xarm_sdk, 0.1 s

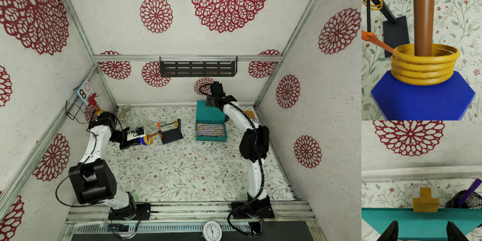R 591 -164 218, 76 -5 -64, -6 -100 1, 54. L 299 279 195, 24 -56 -79, -97 -17 -17, 19. Camera -127 54 885, 64 -1 -77, -1 -100 0
right.set_servo_cartesian([590.9, -163.6, 217.5, 179.4, -49.8, -2.7])
right.set_gripper_position(495)
left.set_servo_cartesian([298.7, 279.0, 194.6, -167.7, -35.6, -87.3])
left.set_gripper_position(172)

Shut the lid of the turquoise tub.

right.set_servo_cartesian([608.8, -165.8, 214.6, 180.2, -51.3, -3.2])
right.set_gripper_position(499)
left.set_gripper_position(0)
